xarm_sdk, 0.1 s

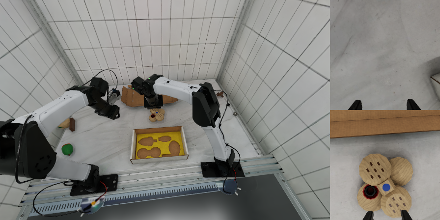R 360 -1 114, 39 -10 -91, -7 -99 8, 28. L 302 225 135, 32 -15 -94, -43 -90 0, 44. Camera -164 -1 675, 66 -7 -75, -11 -99 0
right.set_servo_cartesian([360.0, -0.9, 114.4, 174.9, -23.3, -2.0])
right.set_gripper_position(261)
left.set_servo_cartesian([301.6, 224.7, 134.9, -179.8, -20.7, -25.4])
left.set_gripper_position(410)

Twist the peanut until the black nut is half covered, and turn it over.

right.set_servo_cartesian([357.4, -3.5, 116.6, 177.8, -14.8, 18.8])
right.set_gripper_position(247)
left.set_servo_cartesian([301.6, 224.7, 134.9, -179.8, -20.8, -25.4])
left.set_gripper_position(415)
